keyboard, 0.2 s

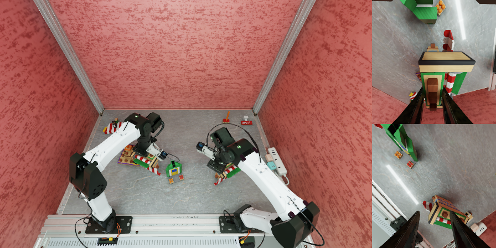R 138 699 345, -18 94 29, 51 -16 85, 56. L -187 725 406, -9 99 4, -45 -1 -89, 31. Camera 893, 1 77 63, 100 -1 0

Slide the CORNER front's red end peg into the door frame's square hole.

L> d4 f5 s2 x13
